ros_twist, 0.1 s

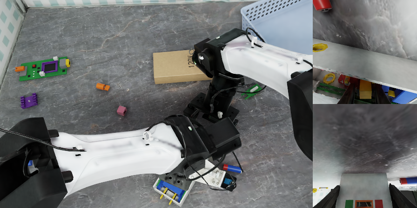R 275 -34 32, -47 26 -84, -49 -87 0, 72. L 199 23 36, 22 8 -97, -91 36 -18, 30. Camera -1 5 713, 47 11 -88, 6 -99 -9

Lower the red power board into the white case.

right_twist: {linear: {x: 0.000, y: 0.000, z: 0.000}, angular: {x: 0.00, y: 0.00, z: 0.00}}
right_gripper: {position: 0.062}
left_twist: {linear: {x: 0.000, y: 0.000, z: 0.000}, angular: {x: 0.00, y: 0.00, z: 0.00}}
left_gripper: {position: 0.030}
